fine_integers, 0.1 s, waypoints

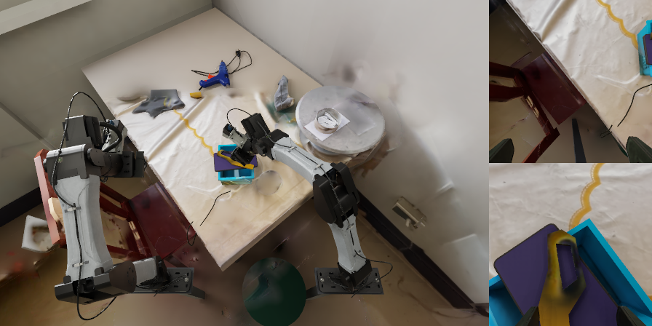R 437 57 128, 33 53 -78, 86 -51 2, 61. L 268 357 324, 47 1 -88, 1 -100 0, 92. Camera -100 7 960, 50 2 -86, 0 -100 -3
43658,5717,12815,-23399,-13480,-8341,6111,26841,35680,32396,-30422,-143,-7686,9220

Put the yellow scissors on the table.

44744,9557,12831,-22035,-14556,-8685,5988,26843,35679,32399,-30421,-143,-7688,9220
